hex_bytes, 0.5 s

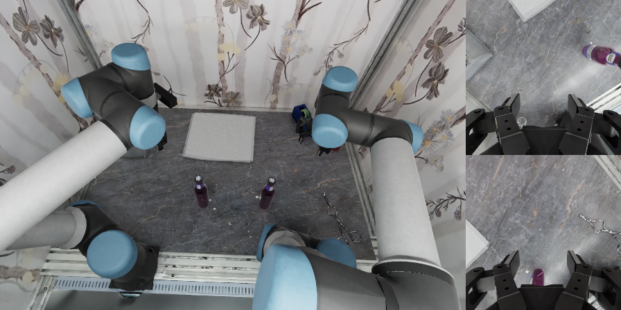R 276 676 486, 4 100 3, 71 -1 -71, 61. L -238 627 464, -7 99 -8, 75 0 -66, 61. Camera 935, 2 83 55, 100 -2 0

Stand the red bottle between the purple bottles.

E808AF8B47FD8D07FB46E27A55E6BB8058C680148D
